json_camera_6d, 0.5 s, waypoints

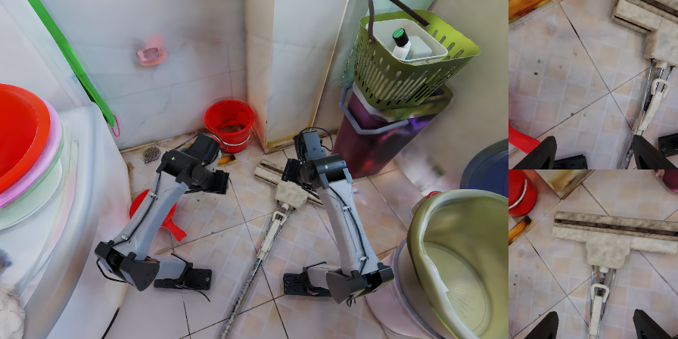R 143 23 767, -2 8 100, 94 34 -1, 70. L -125 55 791, 19 28 94, 97 6 -22, 70. Camera 957, 0 -55 -84
{"right": {"position": [0.143, 0.023, 0.767], "rotation": [0.344, -0.935, 0.086, 0.939, 0.344, -0.011], "gripper": 0.070}, "left": {"position": [-0.125, 0.055, 0.791], "rotation": [0.120, -0.959, 0.256, 0.974, 0.063, -0.219], "gripper": 0.070}}

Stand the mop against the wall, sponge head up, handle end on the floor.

{"right": {"position": [0.108, 0.062, 0.784], "rotation": [0.621, -0.764, 0.175, 0.781, 0.621, -0.064], "gripper": 0.069}, "left": {"position": [-0.025, 0.215, 0.773], "rotation": [0.219, -0.863, 0.455, 0.971, 0.150, -0.184], "gripper": 0.069}}
